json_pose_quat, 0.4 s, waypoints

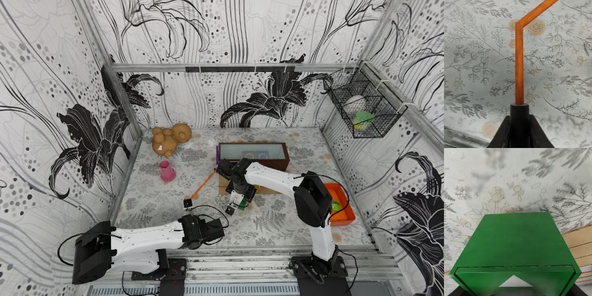R 272 -22 79, 15 -9 -98, 49 87 -1, 69. L 140 186 77, 53 16 -84, 24 -97 -3, 17. Camera -146 69 908, 64 -1 -77, -2 -100 0
{"right": {"position": [0.272, -0.022, 0.079], "rotation": [0.083, 0.254, 0.963, -0.027], "gripper": 0.069}, "left": {"position": [0.140, 0.186, 0.077], "rotation": [0.049, -0.952, -0.112, -0.282], "gripper": 0.017}}

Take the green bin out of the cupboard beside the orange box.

{"right": {"position": [0.222, -0.041, 0.109], "rotation": [0.095, 0.285, 0.954, 0.003], "gripper": 0.059}, "left": {"position": [0.144, 0.182, 0.077], "rotation": [0.029, -0.956, -0.066, -0.284], "gripper": 0.000}}
